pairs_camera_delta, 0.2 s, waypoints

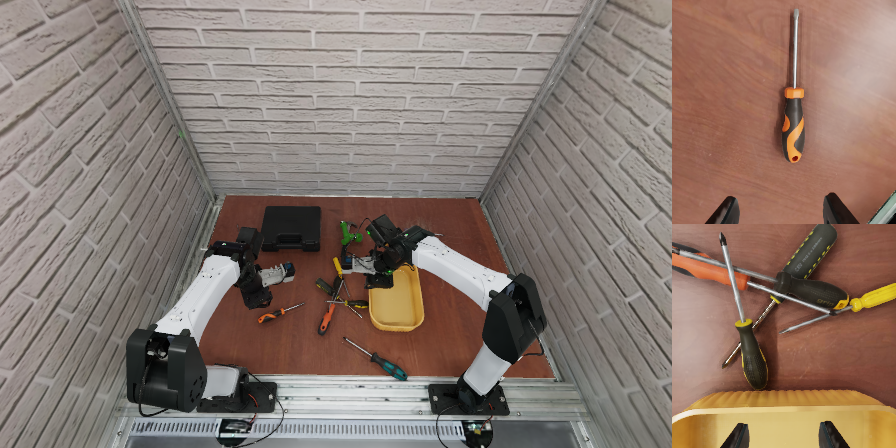R 93 165 843, -36 53 77, 3 -81 58, 40. L -209 208 813, 10 58 81, 43 71 -56, 44. Camera 891, 1 -63 -77

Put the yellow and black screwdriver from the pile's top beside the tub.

R: position x=-15 y=+15 z=-15 rotation rx=-4.3 ry=-7.6 rz=-5.9 grip=-3 | L: position x=+3 y=+1 z=-6 rotation rx=-1.7 ry=+1.4 rz=+0.3 grip=-1
